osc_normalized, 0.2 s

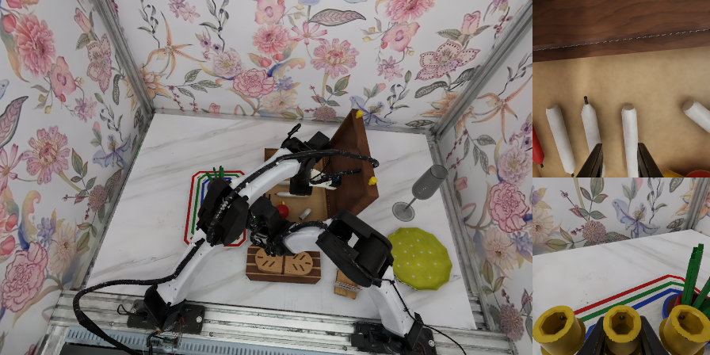R 296 214 97, 33 92 -19, 94 -34 0, 26. L 407 -45 71, 19 -15 -97, -98 2 -19, 29. Camera -101 41 899, 54 4 -84, 9 -100 2

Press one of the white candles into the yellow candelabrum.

[0.000, 0.000, 0.000, 0.000, 0.000, 0.000, 0.74, 0.015, 0.012, -0.021, 0.042, -0.024, 0.022, 0.49]
